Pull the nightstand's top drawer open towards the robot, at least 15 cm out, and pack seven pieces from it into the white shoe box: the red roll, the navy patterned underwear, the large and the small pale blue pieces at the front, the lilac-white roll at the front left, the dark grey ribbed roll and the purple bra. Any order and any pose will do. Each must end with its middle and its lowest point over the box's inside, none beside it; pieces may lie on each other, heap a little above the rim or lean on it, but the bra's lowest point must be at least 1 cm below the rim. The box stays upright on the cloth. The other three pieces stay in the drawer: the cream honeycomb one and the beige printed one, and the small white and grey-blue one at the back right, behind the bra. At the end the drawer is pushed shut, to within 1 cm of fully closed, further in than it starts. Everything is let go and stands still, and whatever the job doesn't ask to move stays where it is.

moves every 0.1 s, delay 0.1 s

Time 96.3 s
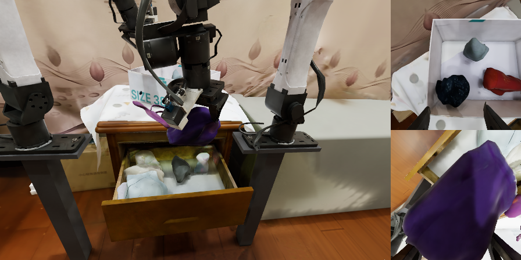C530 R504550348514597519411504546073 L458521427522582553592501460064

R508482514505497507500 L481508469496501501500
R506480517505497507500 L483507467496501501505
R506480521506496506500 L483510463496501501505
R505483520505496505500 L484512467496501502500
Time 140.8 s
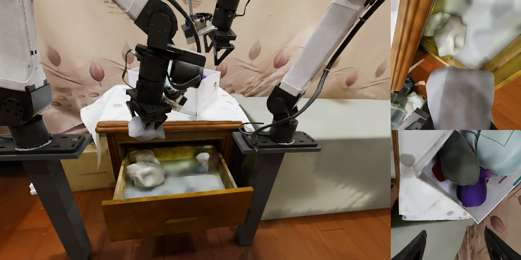C530 R514522406485592535461461584070 L470562349479597515569526433042

R521520477495503500495 L487481520507486495500
R517519474496504501492 L488479522508486493500
R517525468495504500495 L487477525508484493500
R515524472495504499500 L489481522507486495500
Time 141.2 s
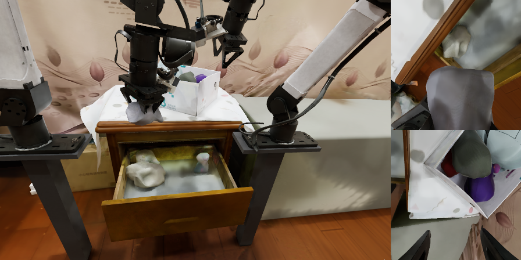C530 R520525398482592536463460584060 L468552356487598518582521446042

R514524471497505500492 L490479525507485494500
R512528467497506499495 L492476528506483492500
R512525474497506498495 L495478525506486492500
R511525475498508499492 L497475527507486491500
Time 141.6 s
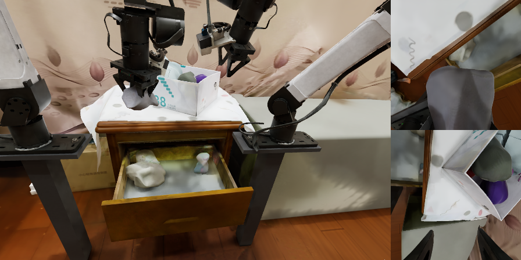C530 R522529388478591535464459584053 L465544363493598520591515461042

R510529471499509499495 L495475530506484491500
R510527476499508498500 L495480527505486493500
R508527478500511498492 L496478529505485492500
R507528475502511499495 L495477532505484491500
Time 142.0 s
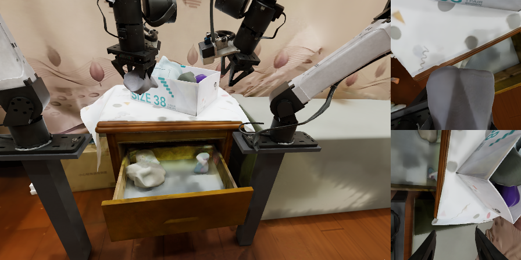C530 R522533379476590536465458584046 L464537369498597522596508473042

R508526481501510498495 L496481527504486493500
R507526483502513499491 L496480528503486492500
R505528479503512499495 L496479531502484491500
R506527483503511498500 L497484527502487492500
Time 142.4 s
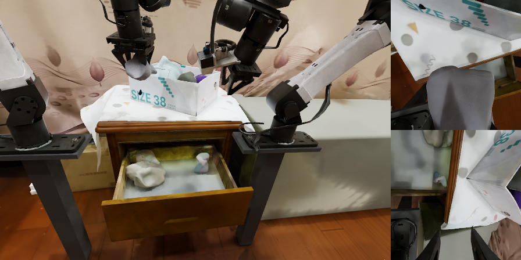C530 R521538370475590536467457584035 L463530379503597526599500488042

R506528484504512499492 L498484528501486492500
R503529482505512500495 L498483531501484491500
R504526486505510499495 L499486528501486492500
R502526486505511500492 L500491530499486492500
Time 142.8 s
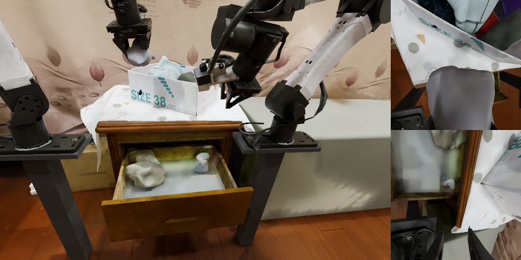C530 R520546360478589539469455584028 L461521389509595530599488506042

R500528483506510501495 L501492535498484491500
R501524488505509501500 L502494531499487493500
R502527489506509500492 L504493533499486492500
R500528485507508501495 L504492538499484490500
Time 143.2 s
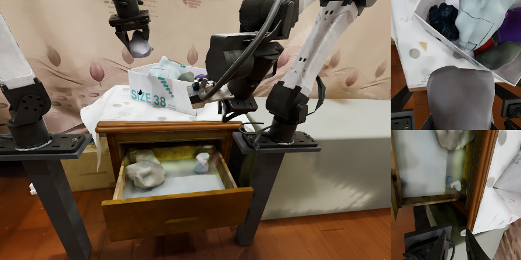C530 R517552353478588542473453584019 L460518398513595530596481520042

R502525490507507500495 L503495534499486492500
R501525490507508501494 L504496535499485491500
R496526486507507502495 L505495540499483490500
R498522489507506501500 L504497535499486492500
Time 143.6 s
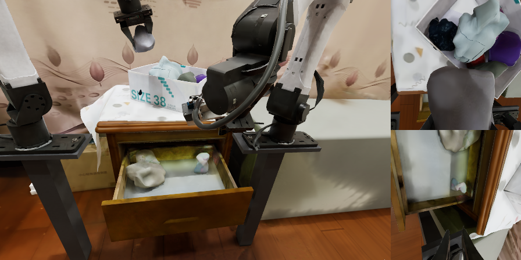C530 R516561346481586548475449582012 L461514409517593532589472535042

R494520487506506502500 L504499537498485491500
R490522482506505504500 L505498541498483490500
R492519486506504503500 L504499536498485492500
R494521488507504502500 L504501537498484491500
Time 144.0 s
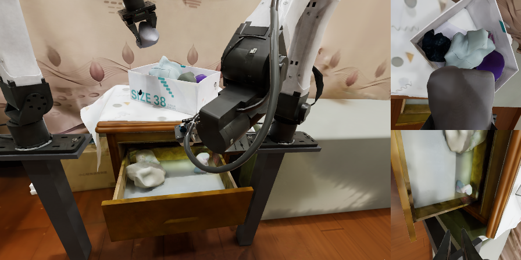C530 R514567340482584551477446581012 L461512418519592534582466547042

R491524485507505502500 L505501542498482490500
R493521488507504502500 L503502537498485492500
R493523488507504502500 L504505539497484491500
R491526486508503502500 L505504543497482490500
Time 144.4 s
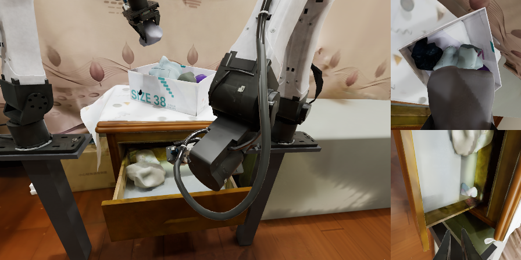C530 R510574334483582555479442579012 L462510429521591536570461559042

R494523490507503502500 L504504536497485491500
R494525491508503502500 L504507538497484491500
R492527488508503502500 L505506543497482490500
R494523492508502501500 L503507537497485492500
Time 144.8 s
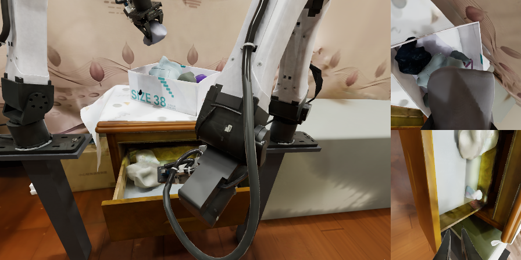C530 R506583326483579560481438576012 L463509441524589538554455571042

R497523495509502500500 L502511536496484492500
R496522495509502500500 L503510535496484492500
R496525494509502501500 L503510535496484492500
R500517501508502501500 L500512525496488494500
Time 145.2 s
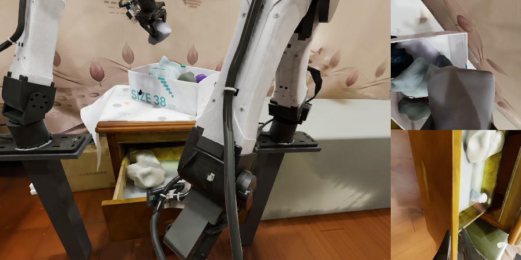C530 R503589321485576563481435574012 L465509450526588540541452578042

R501514503507502501500 L499513521496490495500
R500513503507501500500 L499511521496491496500
R501515503507501500500 L499512521496491496500
R502515505508501500500 L498514520496492497500
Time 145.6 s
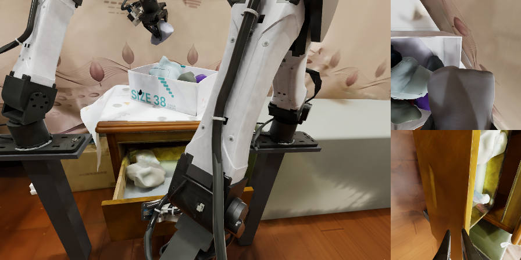C530 R502593319485574565483433572012 L466509455527587541531452582042

R503513505507501500500 L497514518497493497500
R503512505507500500500 L497513517497493497500
R503511506507500500500 L498513517497493498500
R503511506507500500500 L498513518497494498500
